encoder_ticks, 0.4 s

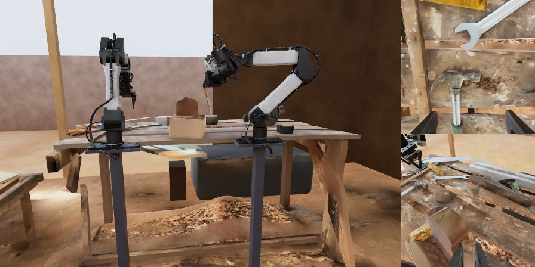R joints 77 45 44 -31 43 22, 168 -97 253, 81 45 -38, 49 -87 2, 13. L joints 1 104 92 -66 0 1, 384 319 138, 19 0 -98, 0 -100 0, 70. Camera -1000 87 237, 97 -13 -19, -13 -99 -1
2923,2561,2547,1699,2542,2297,13,2061,3233,3093,1292,2049,2064,70

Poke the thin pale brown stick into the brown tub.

2946,2572,2503,1860,2623,2345,7,2061,3233,3093,1292,2049,2064,70
